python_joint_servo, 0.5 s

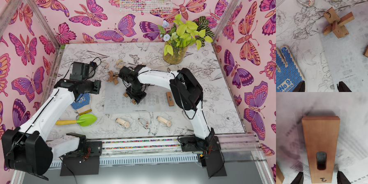R joints 49 127 96 -60 -5 94, 260 24 20, -8 7 -99, -71 -71 1, 46. L joints -14 67 49 -38 0 2, 297 231 140, 54 -14 -83, -27 -96 -1, 45. Camera -130 30 825, 48 -3 -88, -4 -100 1
right.servo_j([0.860, 2.212, 1.683, -1.048, -0.095, 1.646])
right.gripper.move(0.046)
left.servo_j([-0.241, 1.173, 0.858, -0.661, 0.003, 0.032])
left.gripper.move(0.045)

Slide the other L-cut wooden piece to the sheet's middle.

right.servo_j([0.829, 2.042, 1.626, -1.146, 0.024, 1.445])
right.gripper.move(0.045)
left.servo_j([-0.346, 1.275, 0.864, -0.541, 0.055, 0.090])
left.gripper.move(0.046)
